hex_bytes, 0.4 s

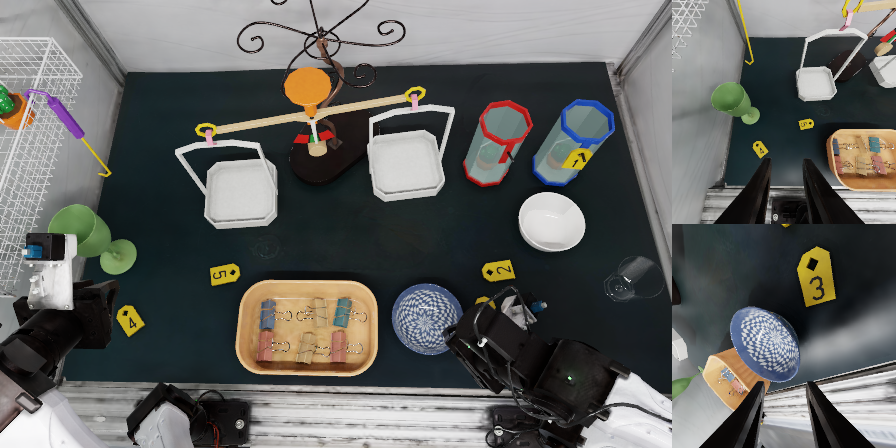R 149 782 117, -31 89 32, 61 45 -65, 40. L -363 597 166, 2 71 71, 100 0 -3, 30. Camera 876, -6 92 39, 100 7 0

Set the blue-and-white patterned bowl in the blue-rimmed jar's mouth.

8048078057F280980C8CC800800800800800800A84
